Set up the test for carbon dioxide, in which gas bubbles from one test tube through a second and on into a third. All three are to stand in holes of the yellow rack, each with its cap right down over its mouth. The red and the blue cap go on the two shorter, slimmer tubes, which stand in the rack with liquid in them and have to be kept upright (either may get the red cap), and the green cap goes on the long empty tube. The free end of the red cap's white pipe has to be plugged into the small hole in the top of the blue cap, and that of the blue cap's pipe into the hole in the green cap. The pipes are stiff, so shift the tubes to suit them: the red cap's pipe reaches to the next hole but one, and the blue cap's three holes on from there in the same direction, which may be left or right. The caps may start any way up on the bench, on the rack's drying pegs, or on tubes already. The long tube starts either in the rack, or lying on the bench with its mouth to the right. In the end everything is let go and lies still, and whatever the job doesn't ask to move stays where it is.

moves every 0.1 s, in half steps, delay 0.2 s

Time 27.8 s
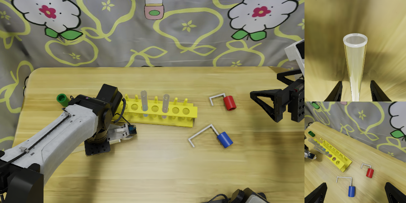C567 R564613306449565557582516555095 L456676285477597494523500403047

L494510499
L496506499
hold
hold
hold
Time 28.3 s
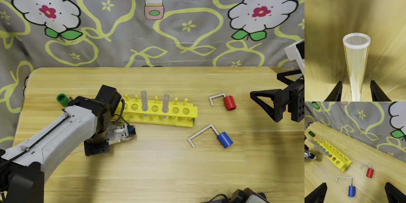C567 R564613306449565557582516555095 L455677285477597494523500403047

hold
hold
L500500498498500500460
L500500498498500500460
L500500498498500500473
L500500500500500500482
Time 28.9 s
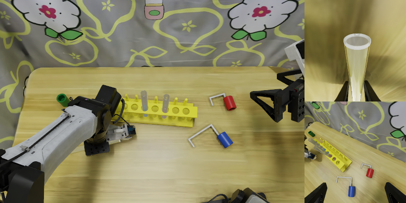C567 R564613306449565557582516555095 L455677285477597495523500403023

L500500500500500500482
L500500500500500500482
L500490500
L500482500
L502464500500498498490
L502446502503496494490
L507432511508492483490
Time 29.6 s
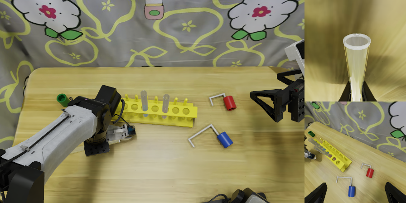C567 R564613306449565557582516555095 L455677285477597494523499403019

L510424515516488472490
L515418520519484462490
L523418521520484456490
L529418528520484452490
L534418531521484450490
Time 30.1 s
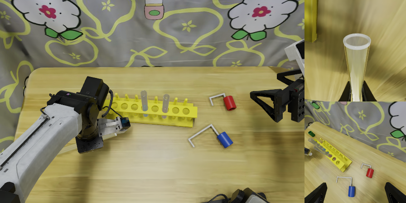C567 R564613306449565557582516555095 L454667287487599498531502405019

L536418533521484450490
L540416536523484449490
L541414538523484447490
L541412540525482447490
L543410542525482447490
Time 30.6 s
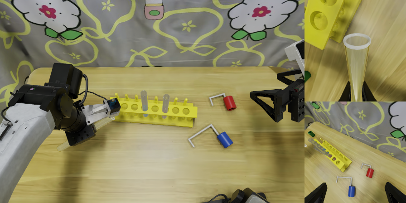C567 R564613306449565557582516555095 L456656292513599508543501410019

L543410544527482447490
L544408548529480445490
L544404552529480445490
L545400558534480444490
L544398564536480444490
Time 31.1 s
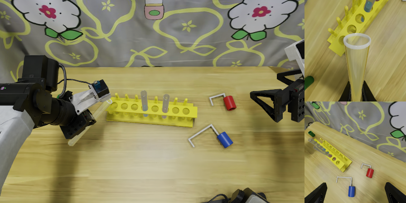C567 R564613306449565557582516555095 L460647297537591519555495416019

L544396566536480444490
L542398566536482444490
L542402564535482446490
L542404564535482446490
L539416556533486452490
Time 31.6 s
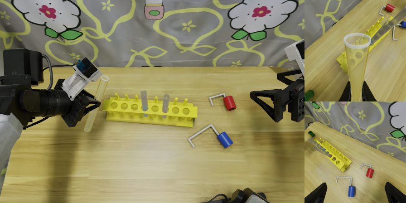C567 R564613306449565557582516555095 L465636306556574536565488425019

L534422551530490460490
L529428542529492467490
L526432536526496473490
L523440525523498479490
L521446521525500481490
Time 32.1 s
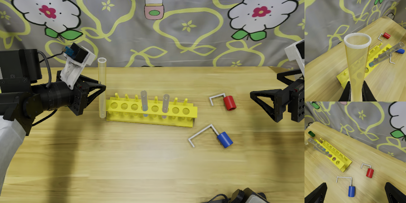C567 R564613306449565557582516555095 L469631314565558549570480432019

L522456519525500481490
L522460519525500479490
L520454519524500483490
L520446517526502487490
L519444513526504489490
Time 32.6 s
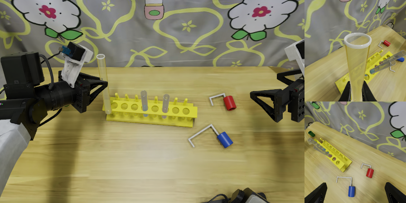C567 R564613306449565557582516555095 L470632317567551554572475435019

L519448509523506493490
L518450504521506493490
L518450502519508494490
L516456502517506494490
L510468501512504498490
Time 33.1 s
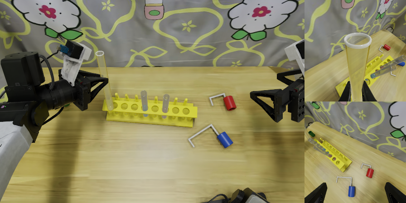C567 R564613306449565557582516555095 L470630319568547557572475435019

L505482505508502499490
L501494504
hold
hold
hold
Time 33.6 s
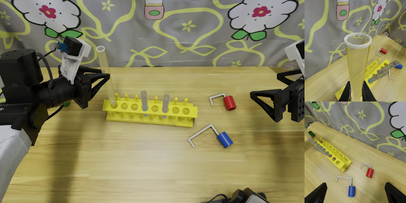C567 R564613306449565557582516555095 L472625319570541558570479431019

hold
L498508502
L498514500
L498514500
L498520500
L496528497
L496528497
L496530497
L496528499
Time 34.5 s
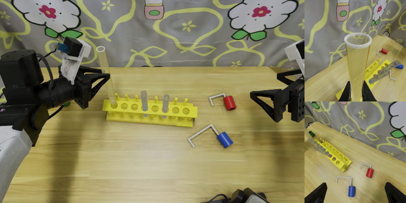C567 R564613306449565557582516555095 L472626319570541559570480431019

L496528499
L496530499
L496534499
L496532499
L496528499494498499490
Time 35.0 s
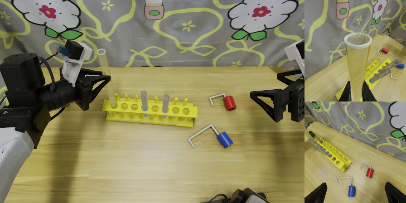C567 R564613306449565557582516555095 L472627319570540559570480431019

L496524501
L496524499
L496524499494500499490
L496528499494500499490
L496530499
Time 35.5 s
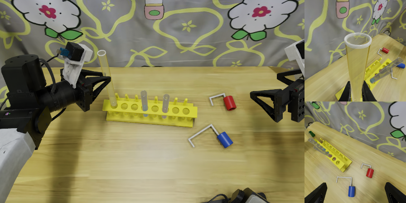C567 R564613306449565557582516555095 L472628319570540559570480431019

L498528498
L498520500
L497518504
L499516506
L497520504502500500490
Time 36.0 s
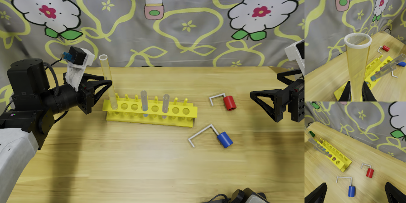C567 R564613306449565557582516555095 L472633319570541558569478431019

L498522500502500500490
L499524492506500501490
L499522490510500501490
L499516490510500501490
L499504492514500502490
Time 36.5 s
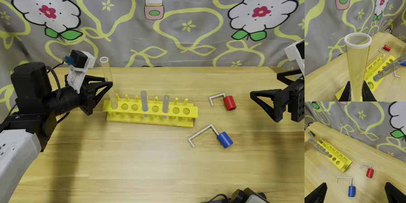C567 R564613306449565557582516555095 L472636319570540559569480431019

L499496494520500501490
L497494494520500501490
L499490492522500501490
L499484494524500501490
L499484494522500501490
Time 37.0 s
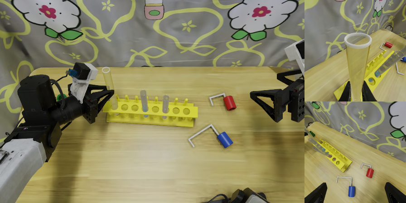C567 R564613306449565557582516555095 L472642316570538560569483430019

L499486494522500501490
L499488494522498501490
L499490494522498503490
L497488496522498503490
L496488497522498501490
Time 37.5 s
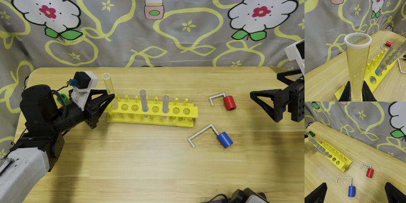C567 R564613306449565557582516555095 L473644314570533563569489429019

L496488497522498501490
L496494497520498503490
L496496499518498502490
L496500501514498502490
L496506501510498501490
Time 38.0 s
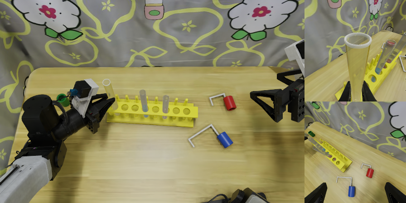C567 R564613306449565557582516555095 L473644312570527566569496428019

L497512504506498501490
L497512504
L497514504
L496514501
L496514501
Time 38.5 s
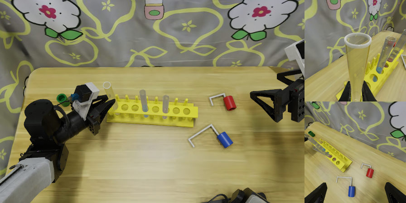C567 R564613306449565557582516555095 L473646312570524567569499428019

L496510501
L496504503
L496504501
L498504502
L498504502
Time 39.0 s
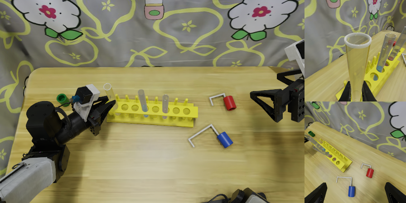C567 R564613306449565557582516555095 L473648312570524567569500428019

L496504501
L496504501
L498504502
L498504502
L498504502
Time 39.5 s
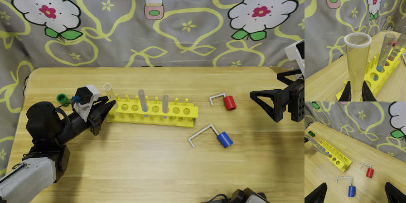C567 R564613306449565557582516555095 L473648312570523567569500428019

L498504502
L498504502
L498504500
L498504500
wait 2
L500502500498500500518
L500502500498500500518
L500502500498500500515
hold
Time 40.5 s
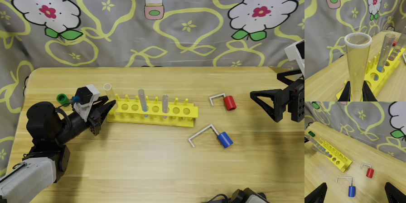C567 R564613306449565557582516555095 L473648312570523568570501428028

hold
hold
L493496491
L484492482
L466486465
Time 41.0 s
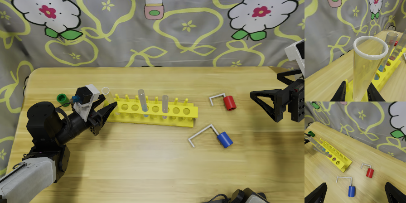C567 R564613306449565557582516555095 L472648312569524568570500429035

L456474452
L458468448508506503500
L467472447506508503500
L460494454504504501500
L448512463502498498500
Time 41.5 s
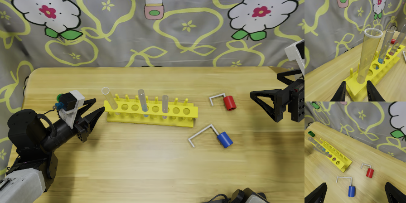C567 R564613306449565557582516555095 L463646307566524571573500432035

L440530478504492499526
L439534492506490499526
L445530501510490501513
L442524508516490504500
L440518514519488507500
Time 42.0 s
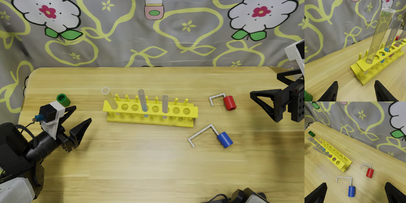C567 R564613306449565557582516555095 L450652302560526576579495439061

L452508514519492507500
L452510516521492507500
L445510519521490507500
L453508516519492507500
L451504520519490507500
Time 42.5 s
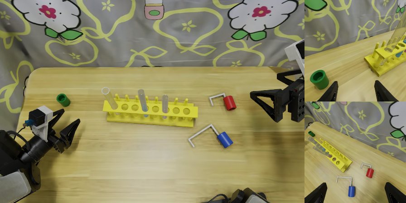C567 R564613306449565557582516555095 L439661304551524582585495448061

L452496524521490509500
L450500526519490507500
L461494521517492506500
L467490524517492508500
L471490522515494508500
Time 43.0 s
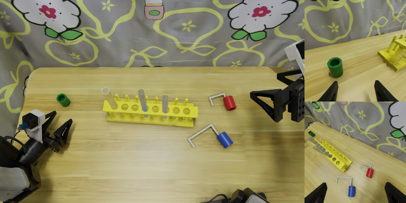C567 R564613306449565557582516555095 L430668306544522587590496456061

L471494524511492508500
L471494520509492505500
L473494519509492505500
L476498517509492505500
L478498517507492505500
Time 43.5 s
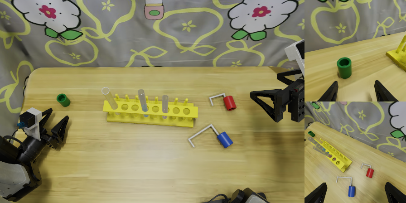C567 R564613306449565557582516555095 L427669309541519589591498459061

L478498517507492505500
L480492515509494505500
L484492512507496505500
L489490509507498505500
L489488507507498505500
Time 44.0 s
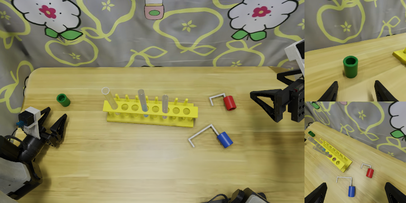C567 R564613306449565557582516555095 L424671311538518591593498462061

L489488507507498505500
L491490505505498505500
L491492505
L496496503
L496496501
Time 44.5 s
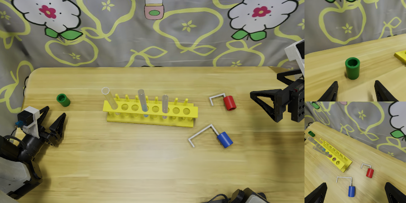C567 R564613306449565557582516555095 L423670312537517591593500463061

hold
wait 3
L503500508
L504502517
L510504534
L515510540
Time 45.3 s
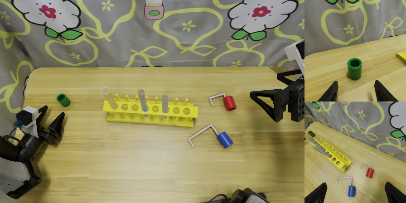C567 R564613306449565557582516555095 L422669312536516592593502464061

L518514533
L515514526
L511510524
L513510524
L515510522
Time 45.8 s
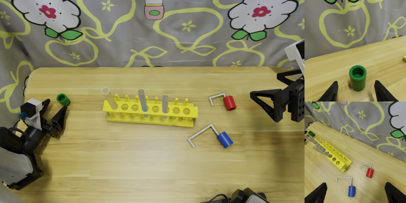C567 R564613306449565557582516555095 L423670318536516592593503464061

L512510516
L512508516
L510508515
L514510518
L512512514
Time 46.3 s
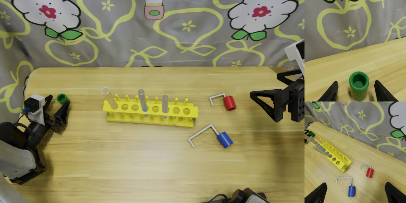C567 R564613306449565557582516555095 L425670322535516592593503464061

L511510510
L507508505
L508508501
L510508501
L510508501
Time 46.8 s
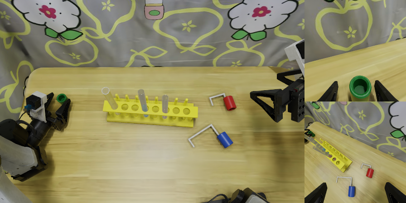C567 R564613306449565557582516555095 L425671324535516592593503464061

L508508501
L504504501
hold
hold
hold
L502500500500500500460
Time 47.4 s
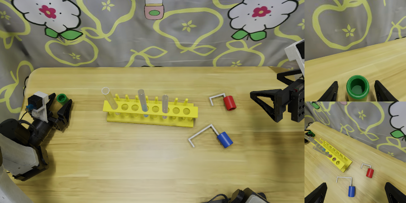C567 R564613306449565557582516555095 L426672324536517592593501464061

L500500500500500500460
L500500500500500500460
L500500500500500500469
L500500500500500500469
L500500500500500500469
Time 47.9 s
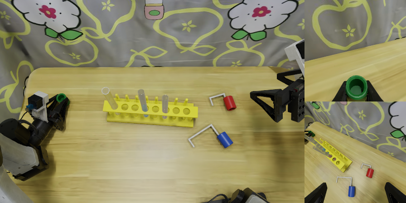C567 R564613306449565557582516555095 L426672324536517592593502464032

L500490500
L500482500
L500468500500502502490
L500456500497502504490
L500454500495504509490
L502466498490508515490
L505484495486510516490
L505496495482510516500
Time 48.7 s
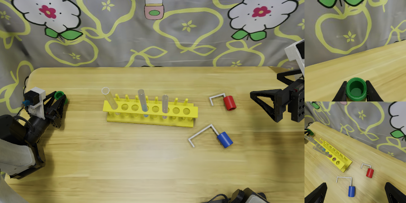C567 R564613306449565557582516555095 L426666325536518592593503463018

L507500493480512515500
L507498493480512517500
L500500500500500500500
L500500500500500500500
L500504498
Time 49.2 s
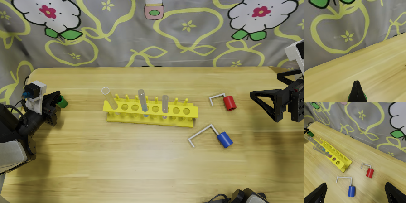C567 R564613306449565557582516555095 L426664325538529588591508458000

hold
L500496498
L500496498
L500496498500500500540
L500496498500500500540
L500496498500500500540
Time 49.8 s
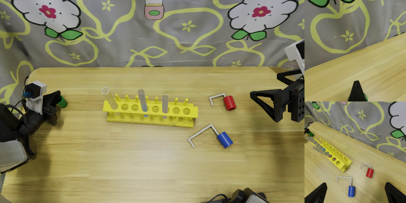C567 R564613306449565557582516555095 L426665326538529588591507459008

L500494498502500500522
L500494498502500500514
L500494498
L500494498
hold
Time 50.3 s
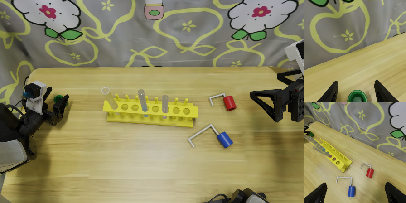C567 R564613306449565557582516555095 L426665325538529588591507459061

hold
L502506498502500498500
L501512496505498495500
L501520494509498491500
L501530494510496487500
